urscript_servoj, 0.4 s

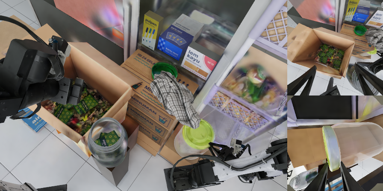R joints -93 130 45 -60 -51 -60, 124 -439 399, 81 46 -36, -32 -16 -93, 29. L joints -45 89 130 -89 -13 -14, 256 111 830, 63 -29 -72, -43 -90 -1, 91. Camera -81 -10 1297, 49 -15 -86, -16 -98 8
servoj([-1.6306, 2.2709, 0.7828, -1.0502, -0.8880, -1.0452]) # right
rq_move(175) # right
servoj([-0.7812, 1.5596, 2.2732, -1.5553, -0.2309, -0.2378]) # left
rq_move(3) # left

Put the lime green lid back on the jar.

servoj([-1.6475, 2.2718, 0.8049, -1.0782, -0.8692, -1.0643]) # right
rq_move(155) # right
rq_move(0) # left
